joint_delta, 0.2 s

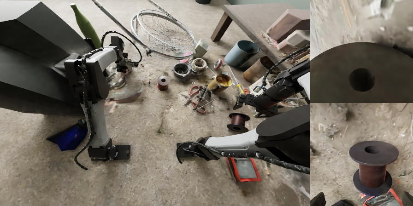R joints -49 97 81 -76 11 -16, 168 -475 132, -17 -10 -98, -54 -82 17, 93. L joints -4 141 118 -34 -8 97, 608 215 48, 56 10 -82, -82 17 -54, 93. Camera 46 -2 551, 41 -2 -91, -3 -100 1

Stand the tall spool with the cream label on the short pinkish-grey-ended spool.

R490519519460514475501
